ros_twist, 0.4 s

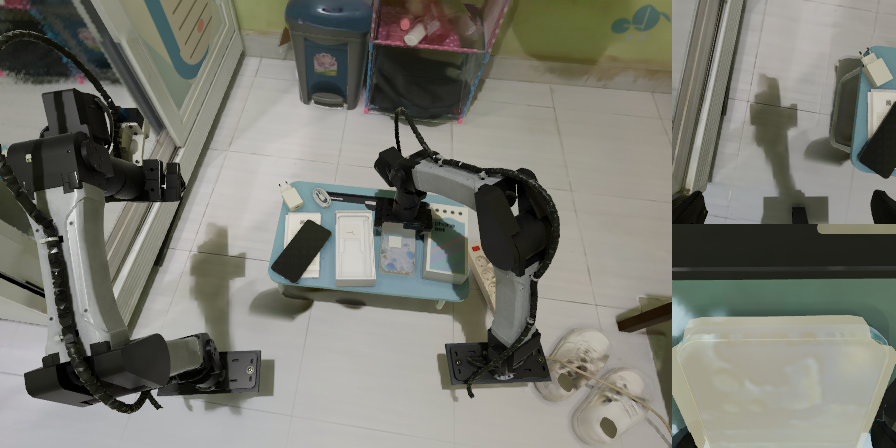R 324 -134 227, -4 -2 -100, -15 -99 2, 93. L 272 352 520, 49 0 -87, 0 -100 0, 93. Camera -115 42 1061, 48 -1 -87, -3 -100 0

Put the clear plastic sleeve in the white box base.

right_twist: {linear: {x: -0.001, y: -0.001, z: -0.008}, angular: {x: -0.01, y: 0.00, z: -0.01}}
right_gripper: {position: 0.093}
left_twist: {linear: {x: 0.000, y: 0.000, z: 0.000}, angular: {x: 0.00, y: 0.00, z: 0.00}}
left_gripper: {position: 0.093}
